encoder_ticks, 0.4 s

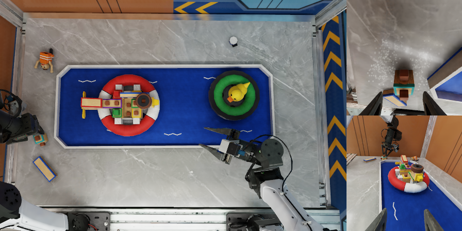R joints 8 92 26 52 -63 -19, 304 -113 149, 32 94 -10, 94 -31 12, 49. L joints 26 124 99 -81 -2 6, 309 468 53, -26 -10 -96, 37 -93 0, 57. Camera 301 -10 860, 10 -1 -100, 1 -100 1
2136,3094,2340,2641,1329,1831,49,2349,3461,3172,1126,2029,2111,57

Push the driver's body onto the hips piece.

2136,3095,2338,2638,1327,1828,49,2354,3459,3127,1188,2039,2112,57
